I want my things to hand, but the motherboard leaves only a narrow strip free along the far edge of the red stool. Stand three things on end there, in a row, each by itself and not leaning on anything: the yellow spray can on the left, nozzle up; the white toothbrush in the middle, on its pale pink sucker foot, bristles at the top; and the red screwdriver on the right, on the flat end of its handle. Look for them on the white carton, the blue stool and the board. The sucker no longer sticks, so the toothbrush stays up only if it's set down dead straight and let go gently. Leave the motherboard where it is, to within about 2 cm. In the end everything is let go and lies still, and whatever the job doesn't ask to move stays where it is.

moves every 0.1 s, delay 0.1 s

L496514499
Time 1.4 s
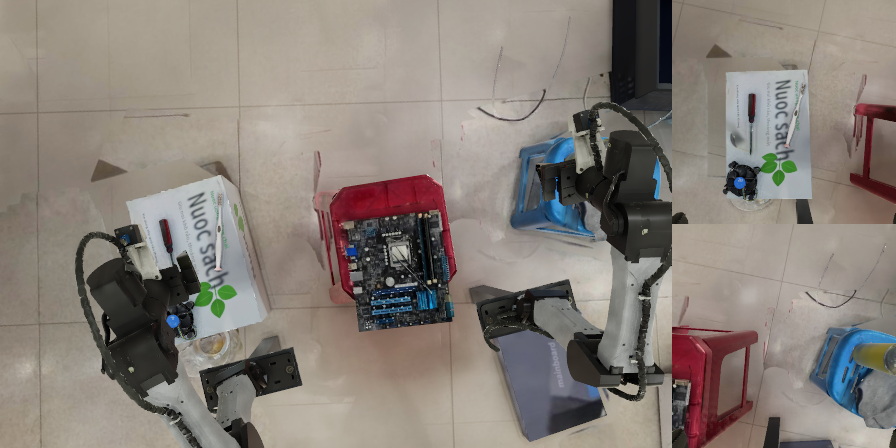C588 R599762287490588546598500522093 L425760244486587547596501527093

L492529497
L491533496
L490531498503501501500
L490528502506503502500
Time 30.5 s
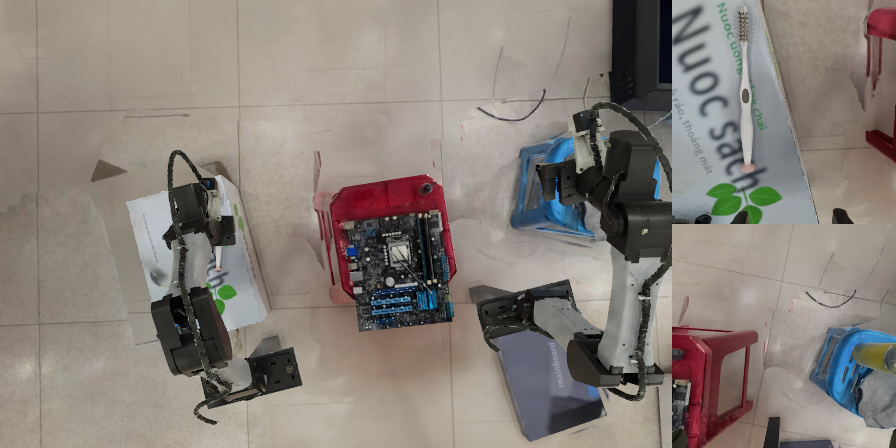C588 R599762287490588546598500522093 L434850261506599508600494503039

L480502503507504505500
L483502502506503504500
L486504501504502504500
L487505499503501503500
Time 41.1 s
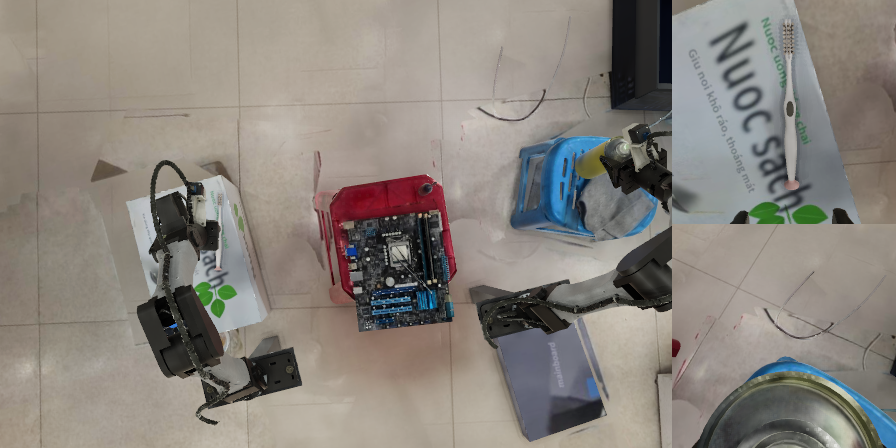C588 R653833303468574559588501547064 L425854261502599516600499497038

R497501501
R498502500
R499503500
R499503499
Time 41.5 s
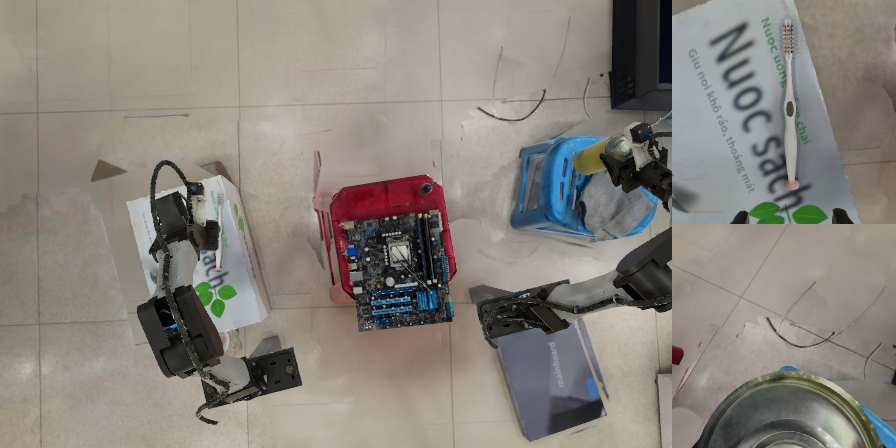C588 R652831304466572561588502548064 L425854261502599516600499497038

R500503499
R500503499
R500503499
R499503499
R499503499
R500503499
R487491500
R474478501499499500490
R463471502499498500490
R459466505500496499490
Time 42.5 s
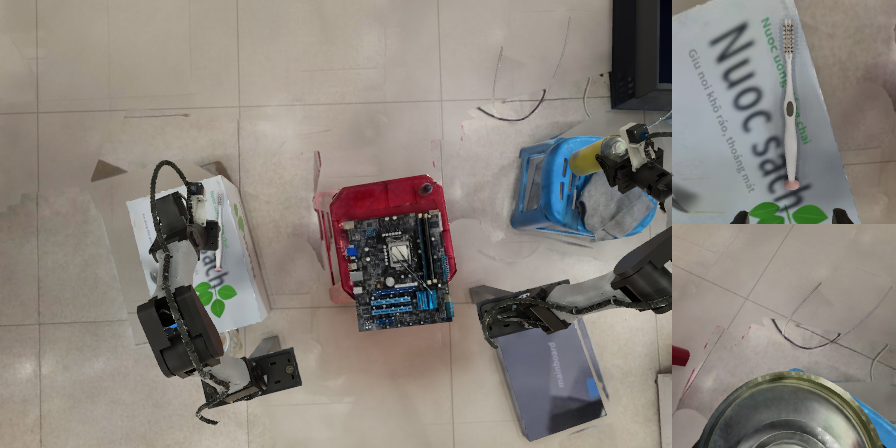C588 R647830304464571560587503549064 L425854261502599516600499497038

R460470504499497499490
R474484499
R473488497496498500490
R471487497496496499490
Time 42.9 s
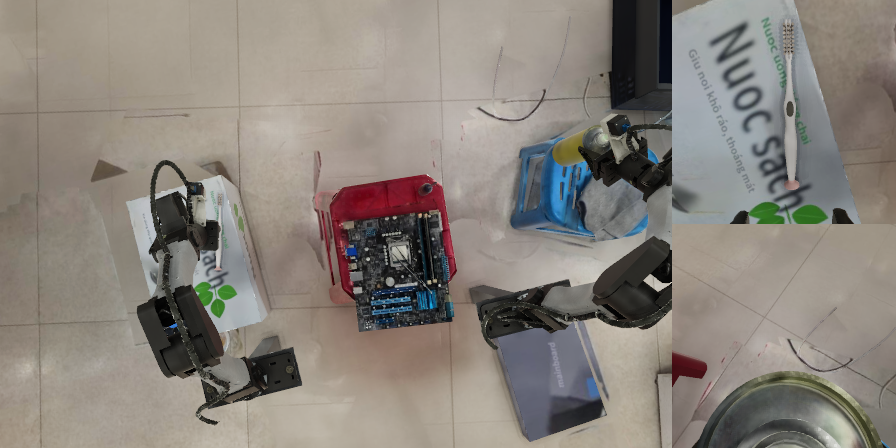C588 R635820306460570559584501555064 L425854261502599516600499497038

R465482498496494498490
R473484499497495497490
R473484499497495497490
R473485499497495497490
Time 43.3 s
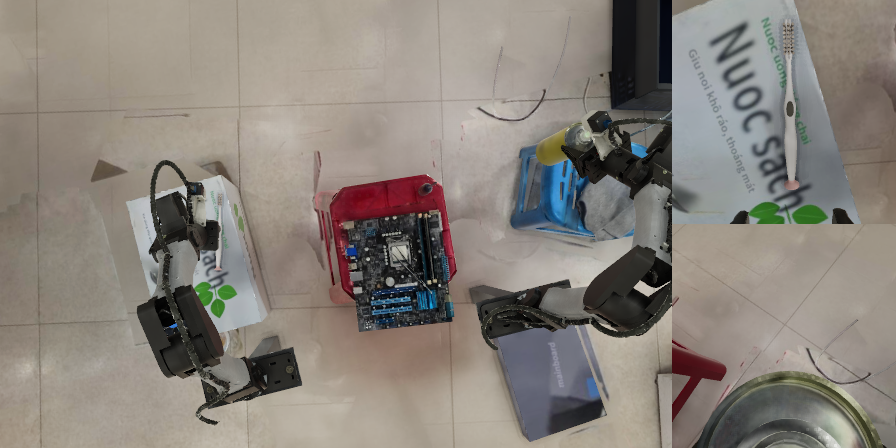C588 R623816307455570555578502562064 L425854261502599516600499497038

R468481501498494496490
R476481502499495496490
R476479503500495496490
R477478505500495496490
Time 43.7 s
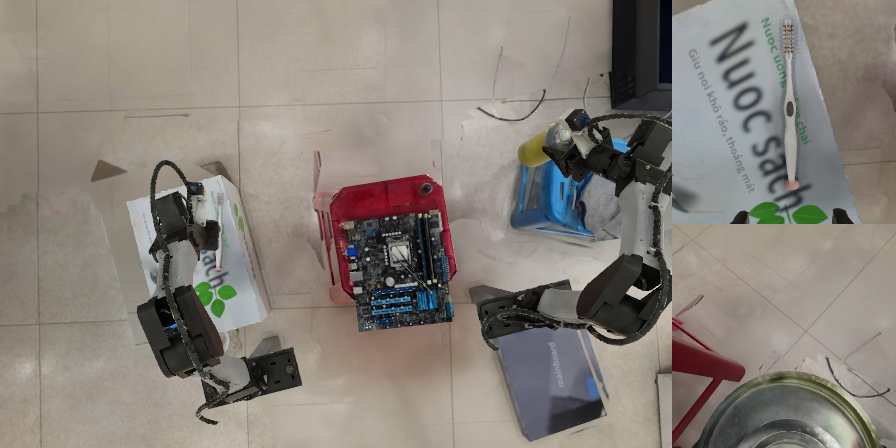C588 R612813306449571548572504569064 L425854261502599516600499497038

R471474506500494495490
R477477506501496496490
R476476505501496496490
R476477505501496496490
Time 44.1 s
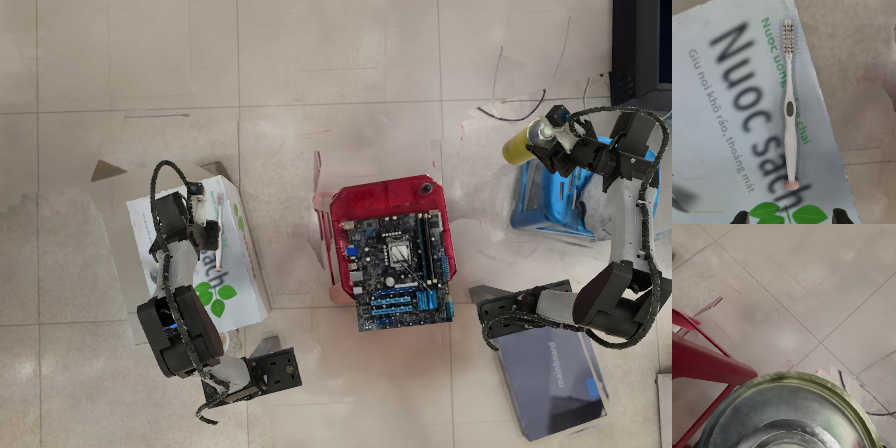C588 R602808307445572543565504575064 L425854261502599516600499497038

R470474507501494496490
R477477507502495496490
R476476506502495496490
R475477505502496496490
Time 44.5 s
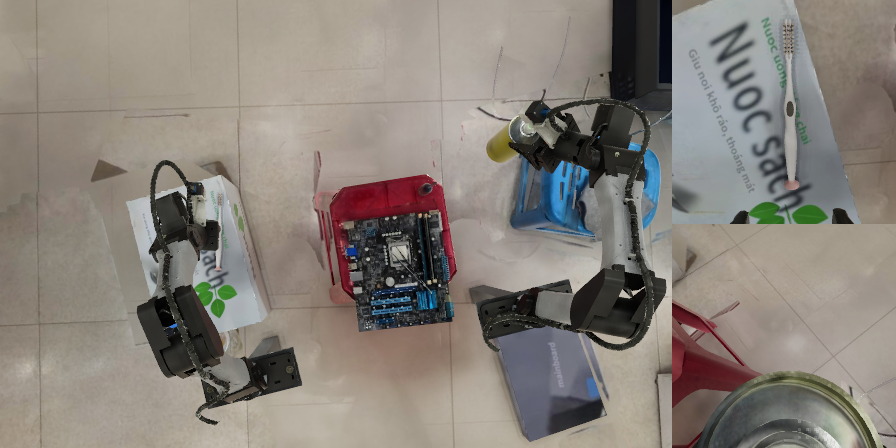C588 R591804308442572538558505581064 L425854261502599516600499497038

R469475505502494496490
R476478505503496496490
R476478505502496497490
R475479505502496497490
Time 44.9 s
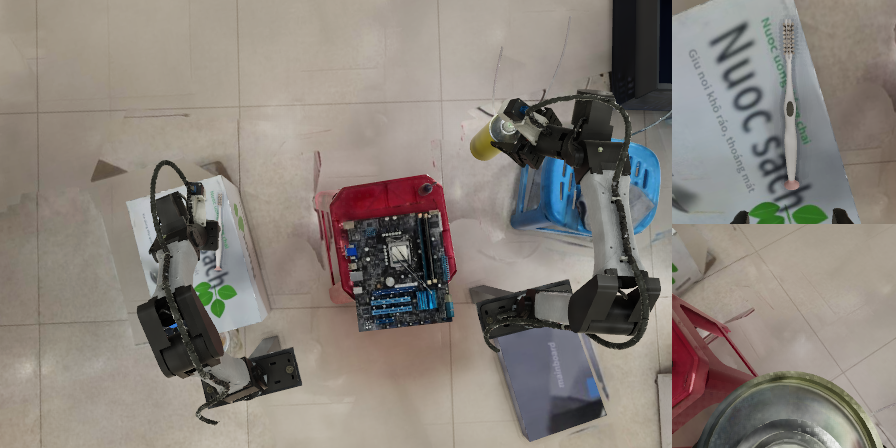C588 R582799308439572533551504586064 L425854261502599516600499497038

R469477506502494496490
R476482506503496497490
R475486505501496497490
R474488504500496497490
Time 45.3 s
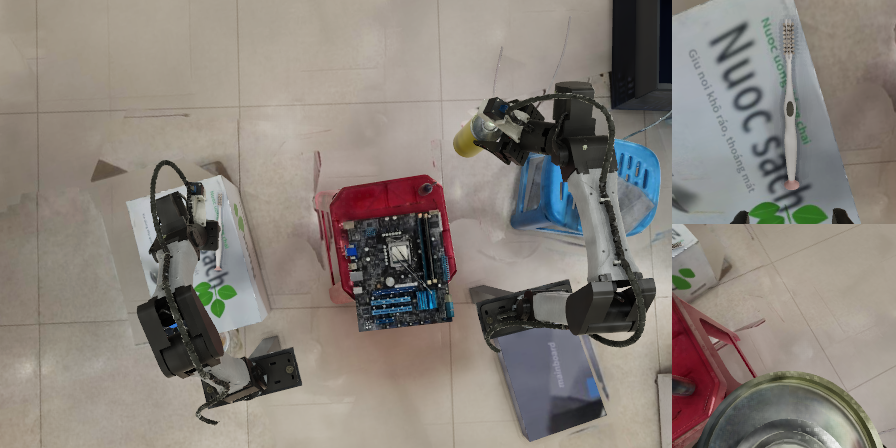C588 R570793308436571528542502591064 L425854261502599516600499497038

R467484505501495497490
R474485506502496497490
R473486503502496497490
R473487502502496497490
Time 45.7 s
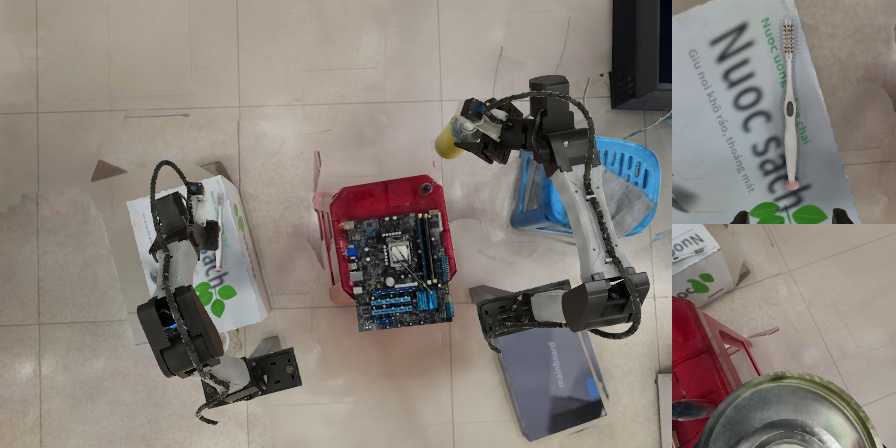C588 R559789307433571522534503594064 L425854261502599516600499497038

R467486502502495497490
R474488503502496498490
R473488501502496498490
R472489499502496498490
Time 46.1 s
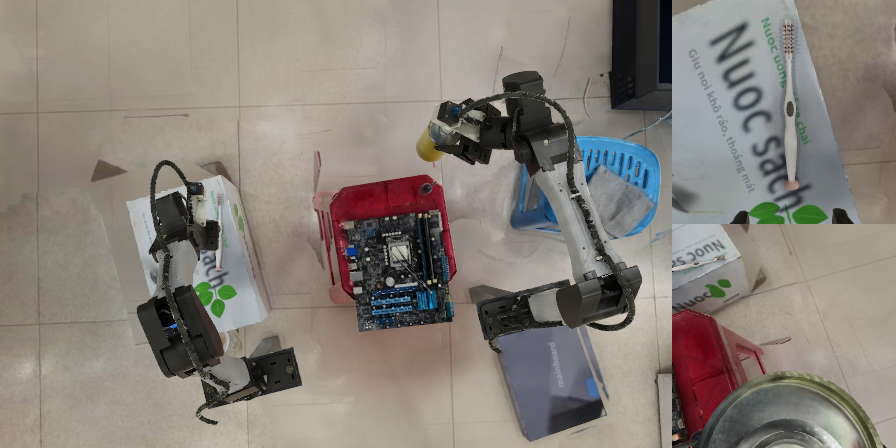C588 R549786305431571516526503597064 L425854261502599516600499497038

R465487496503494499490
R472489498503496499490
R472491494503496499490
R472492492503496499490
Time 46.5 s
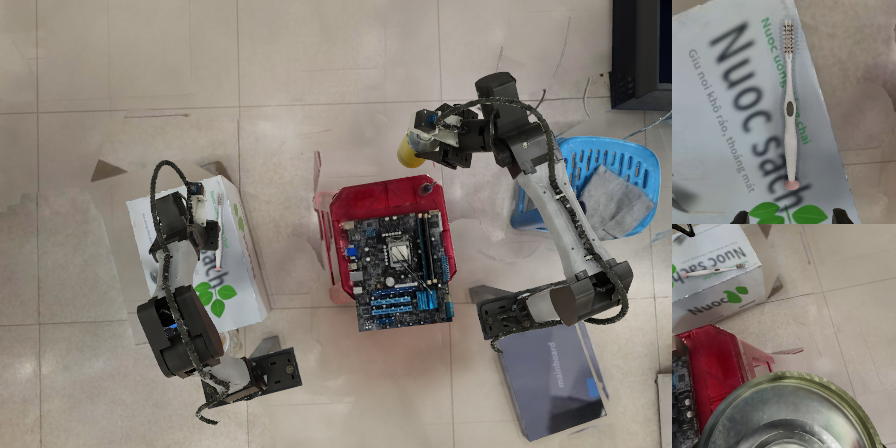C588 R540784301430571510518504598064 L425854261502599516600499497038

R467492489503494500490
R474492494504496500490
R475494491504497500490
R475495488504497500490
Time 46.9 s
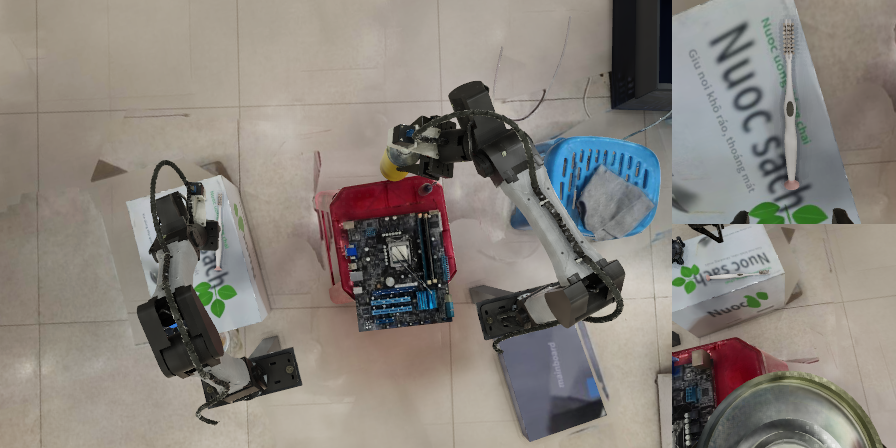C588 R530783294429571502508505600064 L425854261502599516600499497038

R471497483504497501490
R477497488505498501490
R477500486505500501490
R479498488506502501490
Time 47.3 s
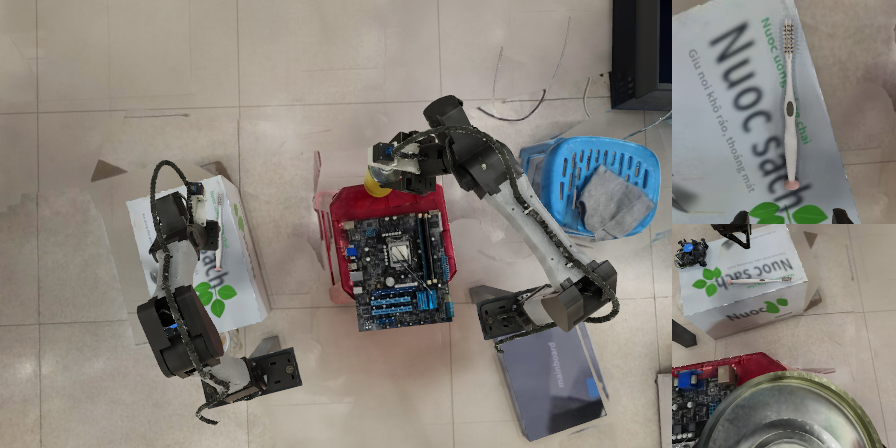C588 R521785286429570495501507600064 L425854261502599516600499497038

R479496488507503501490
R480491490508503502490
R485487497509504503490
R489489503509505503490
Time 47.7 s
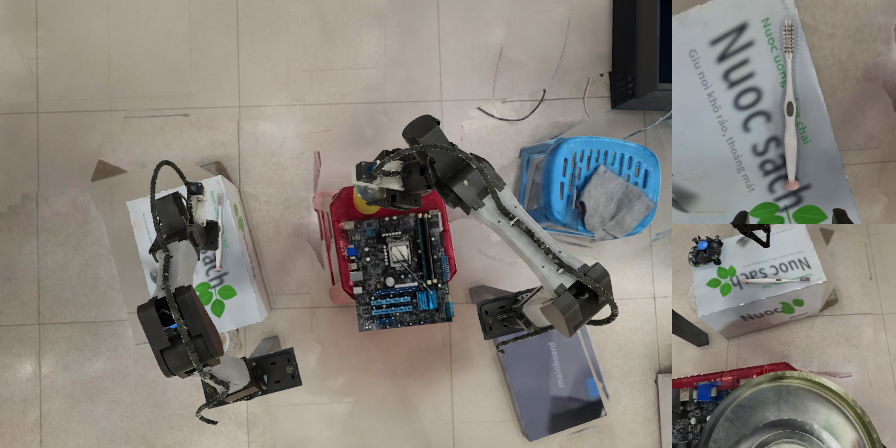C588 R515788278430571492498509600064 L425854261502599516600499497038

R492493506509505502490
R493495506508505502490
R492495505508505502490
R492493505508504503490
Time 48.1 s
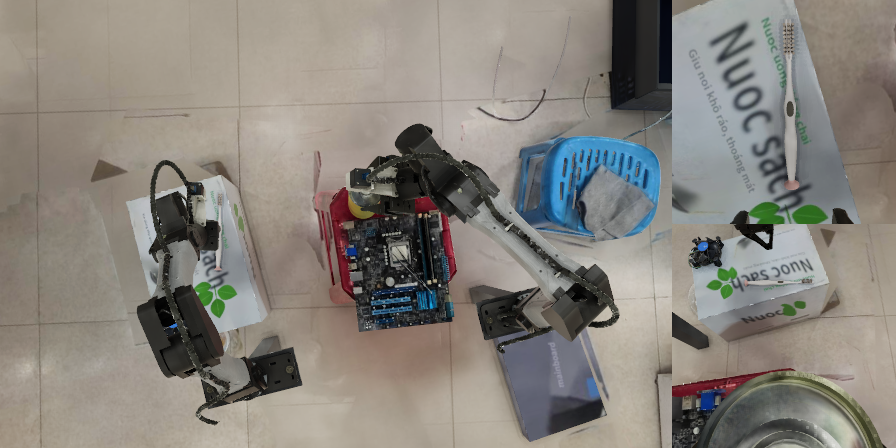C588 R513790276430571493499509600064 L425854261502599516600499497038

R493491507509504503490
R493490507509504503490
R493489507509504503490
R494488508509504503490
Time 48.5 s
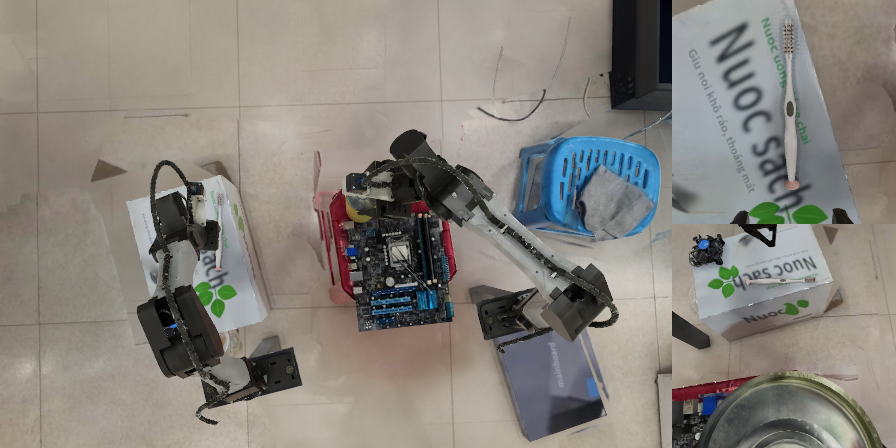C588 R512792275431572493499509600064 L425854261502599516600499497038

R496487509509504503490
R497486510508504503490
R497485510508504503490
R497485510508504503490
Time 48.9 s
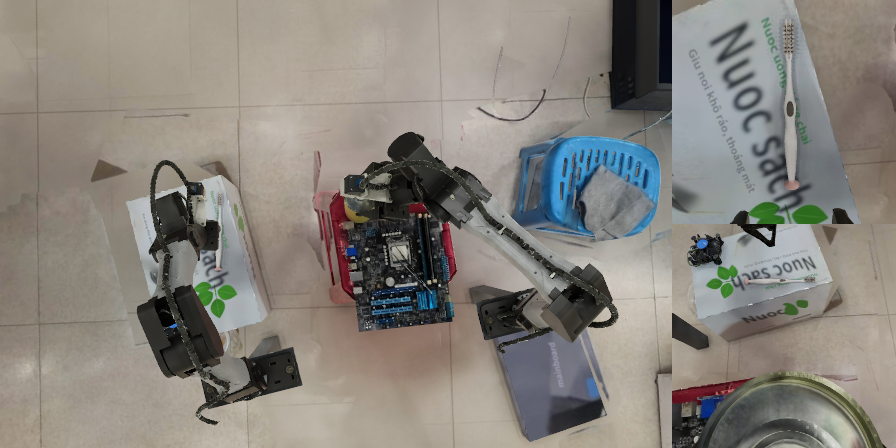C588 R511793275431572493500509600064 L425854261502599516600499497038

R497485510508504503490
R497486509508503503490
R498490507506502503490
R499496505503502501490
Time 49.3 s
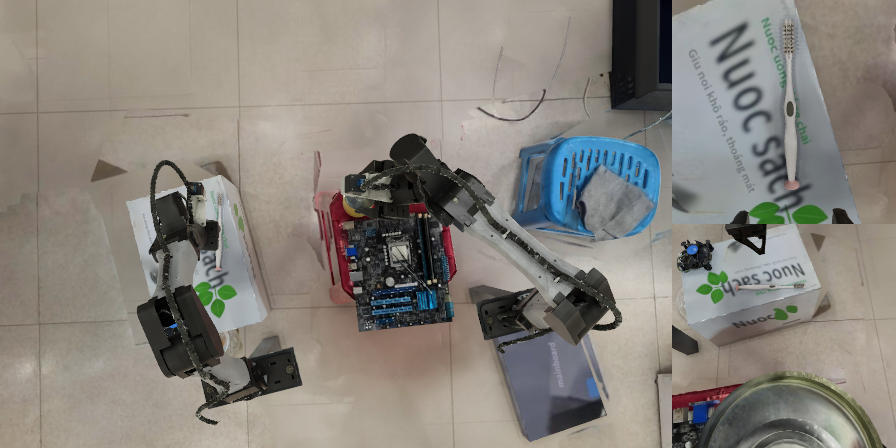C588 R511790276429571498502504600064 L425854261502599516600499497038

R499500502
R500503501
R500503499
R500502499
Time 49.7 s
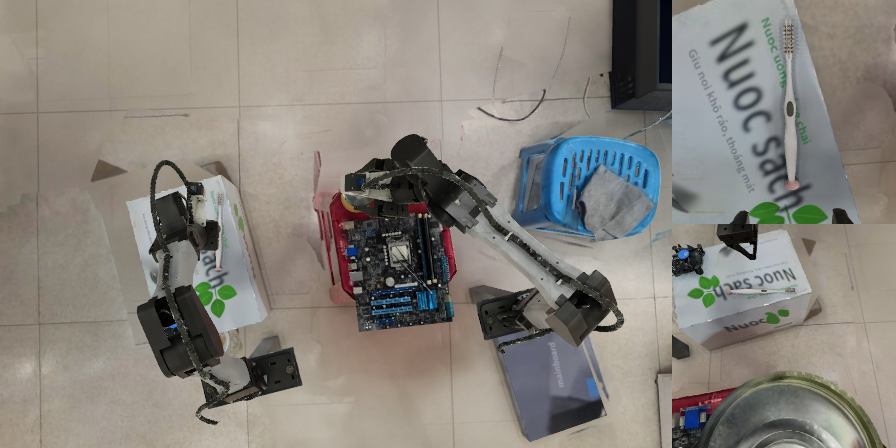C588 R510789277428570502503501600064 L425854261502599516600499497038

R500502499
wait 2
R500508498
R501513497
R501517496
R500511497
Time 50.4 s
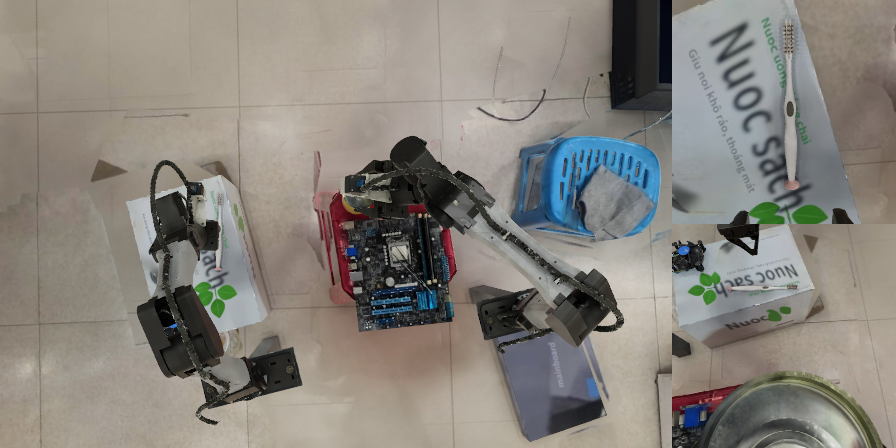C588 R511791277429570501503502600064 L425854261502599516600499497038

R499505500
R498502502502500503490
R498503502502500502490
R499503501
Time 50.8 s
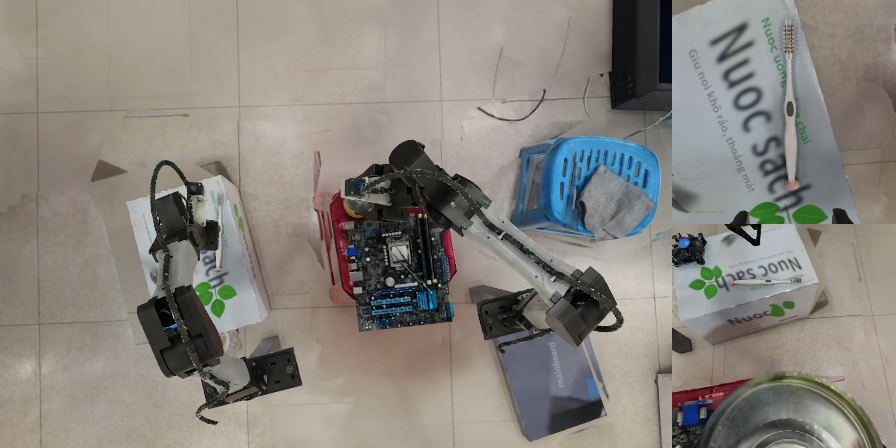C588 R511796275429571500503503600064 L425854261502599516600499497038

R499503501
R500506501
R501506500
R501505500
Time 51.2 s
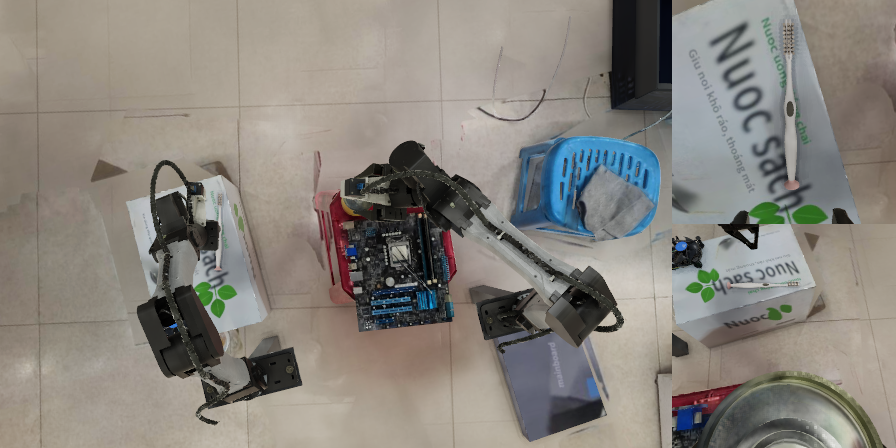C588 R510796276428570501503501600064 L425854261502599516600499497038

R501506499
R502506499
R502506499
R502506499
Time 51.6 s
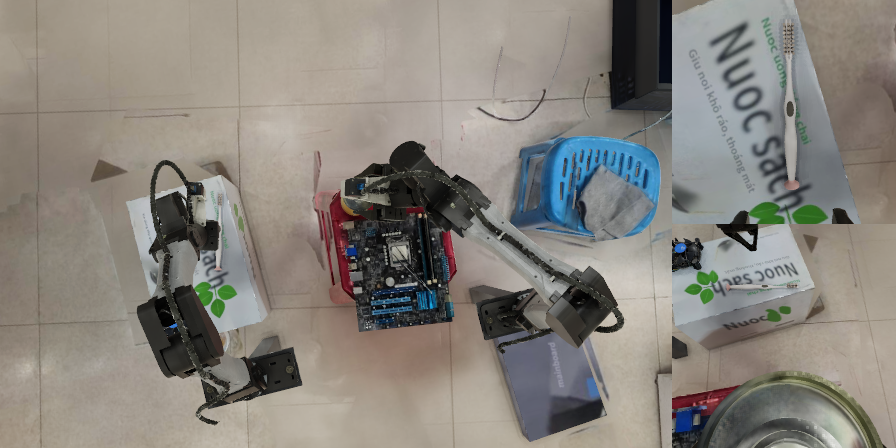C588 R510796276428569502504501600064 L425854261502599516600499497038

R502506499
R502506499
R502506499
R501505499
R501505499
R501505499
R501505500
R501505499499499499530
R501505499499499499530
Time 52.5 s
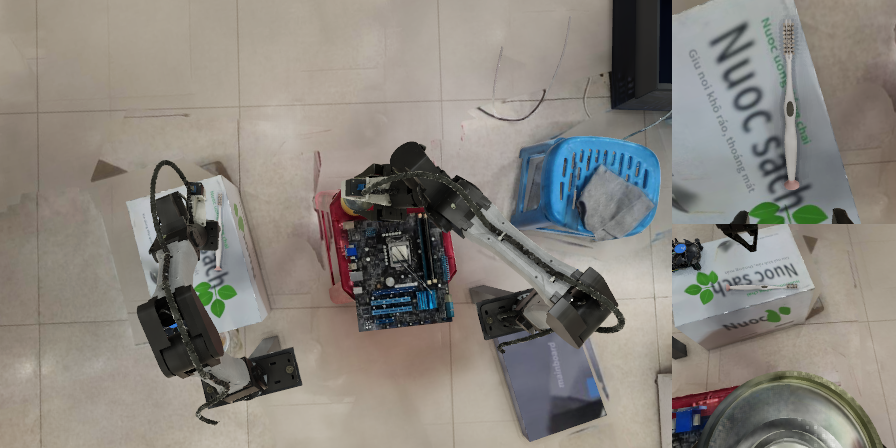C588 R510796276428569502504501600063 L425854261502599516600499497038

R501505499499500499520
R501504499
R501504499
R501502500
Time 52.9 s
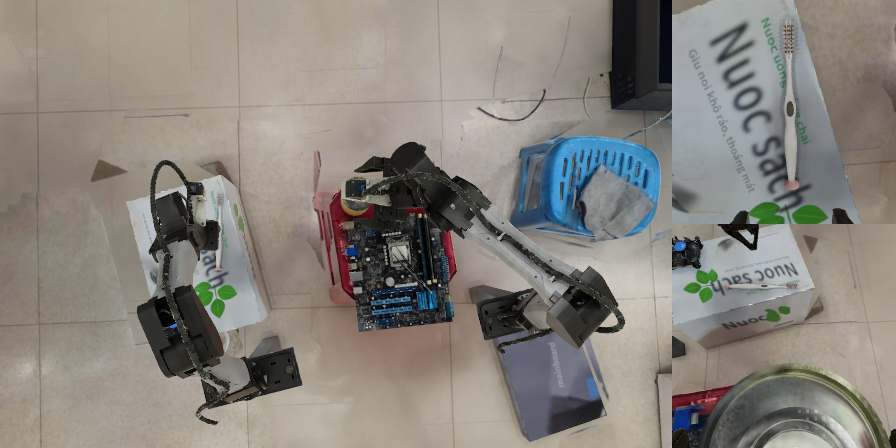C588 R510797276428569502503500600092 L425854261502599516600499497038

R510492500
R520481499
R536468498499501501500
R550453499501501503500
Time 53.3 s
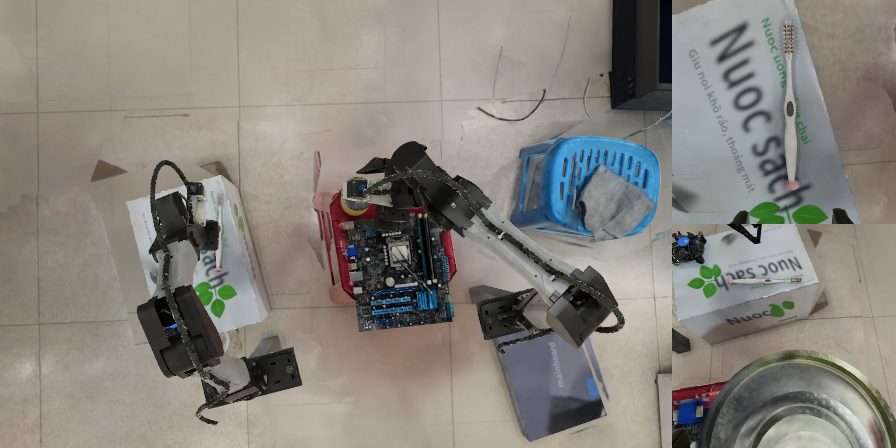C588 R512798275429570500502502600092 L425854261502599516600499497038

R553452498502503508500
R550461494502504511500
R545474491501504512500
R529486491499502508500
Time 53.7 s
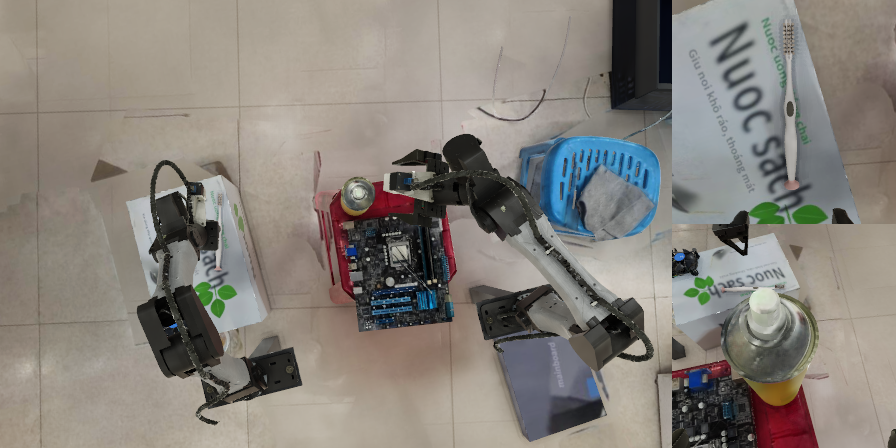C588 R527785278424565507508500600092 L425854261502599516600499497038

R528486495500503509500
R531486496502504512500
R541485496503506514500
R543482498505507516500
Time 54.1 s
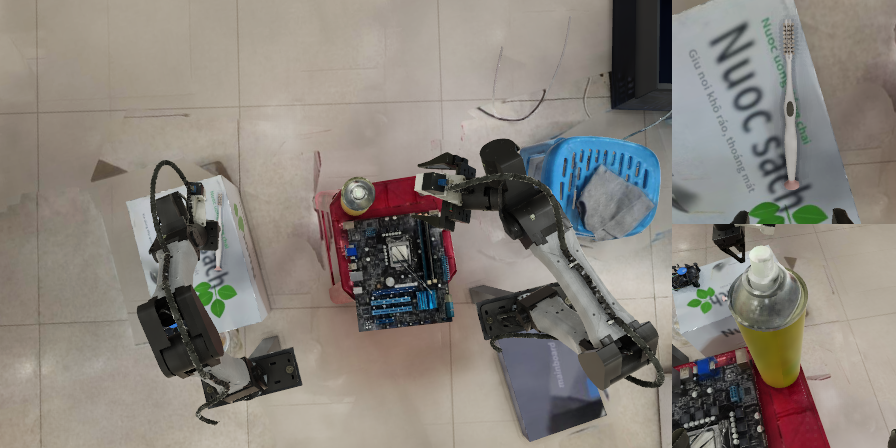C588 R540784277419558511516503599092 L425854261502599516600499497038

R540481498507506517500
R537485497506504517500
R537490496506504517500
R537492496507504517500
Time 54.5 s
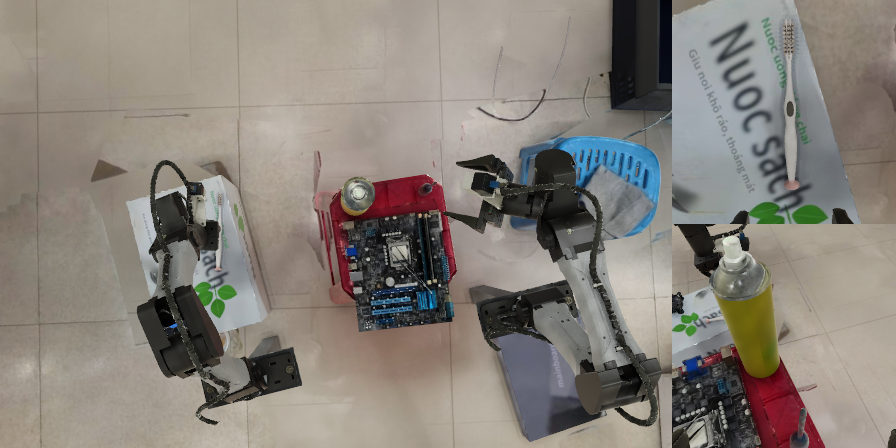C588 R553782278414547522527503596092 L425854261502599516600499497038

R534494495508504516500
R530497495509503514500
R525500494509502513500
R521502495508501511500
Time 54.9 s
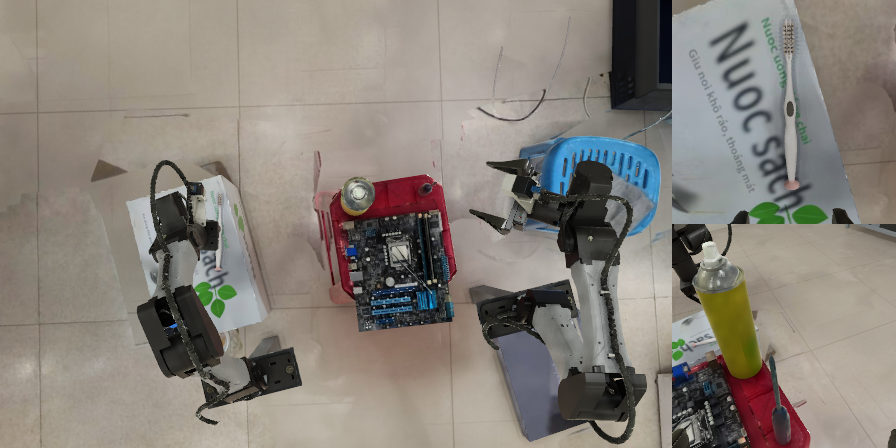C588 R568784278411531533537505593092 L425854261502599516600499497038

R517501495508501509500
R513498496508500508500
R507497496506499505500
R505498496504499504500
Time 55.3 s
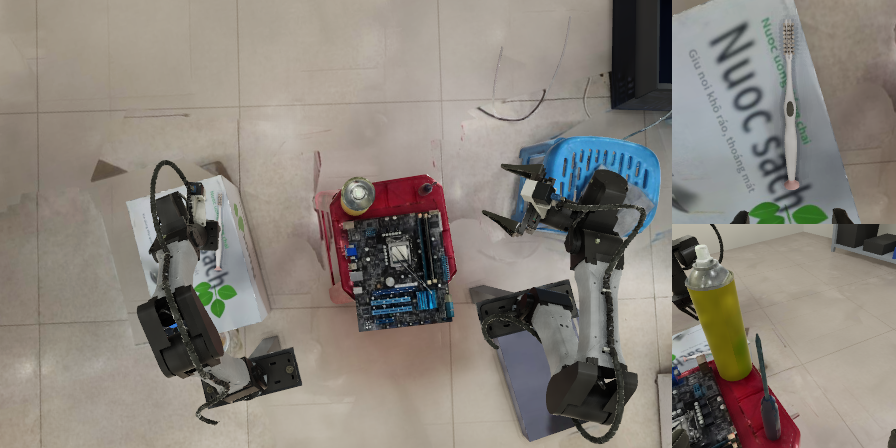C588 R573786278410523538540504592092 L425854261502599516600499497038

R505499497503499502500
R507502497502499502500
R507504497
R506503496
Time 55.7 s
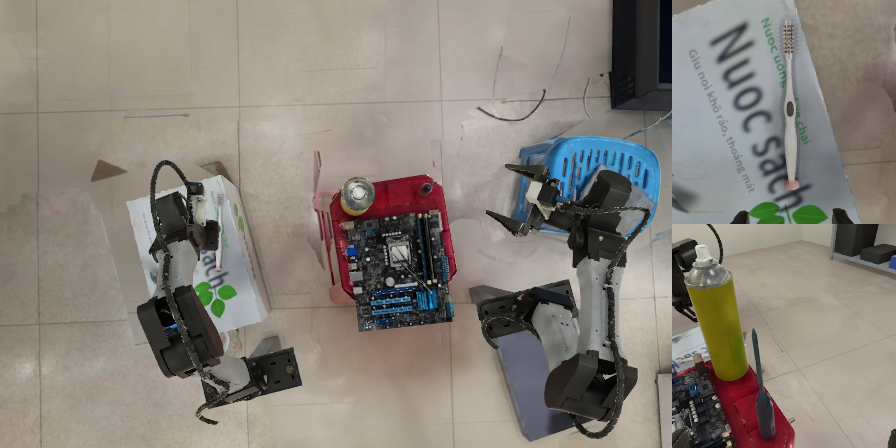C588 R576788278410519538540503592092 L425854261502599516600499497038

R506499496502500502500
R504495497503500502500
R502493497503500502500
R500494497
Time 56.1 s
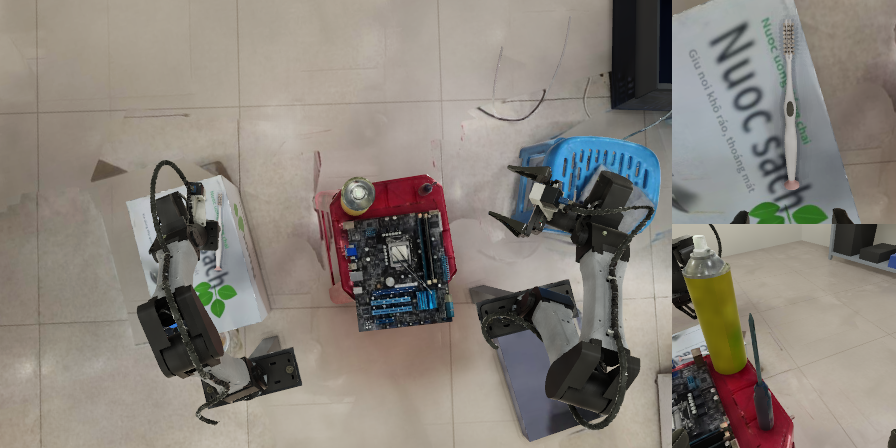C588 R578790278410519539540502592092 L425854261502599516600499497038

R500494497
R501495497
R501495497
R500495497
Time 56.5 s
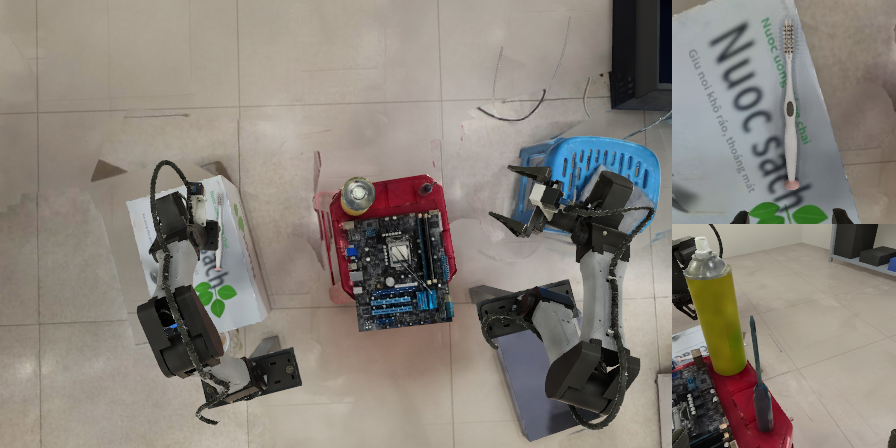C588 R578790278410518539540501592092 L425854261502599516600499497038

R500495498
R500496498
R500497499
R500498500
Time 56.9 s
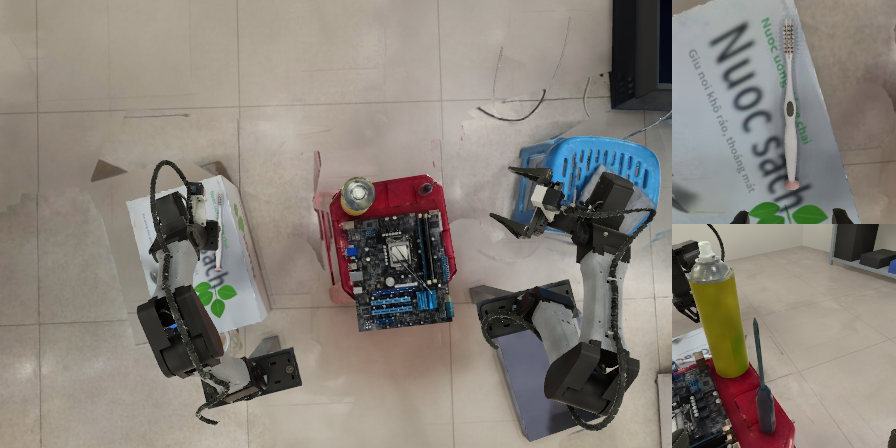C588 R578789277409517539540502592092 L425854261502599516600499497038

R500498501
R500498501
R500498501
hold
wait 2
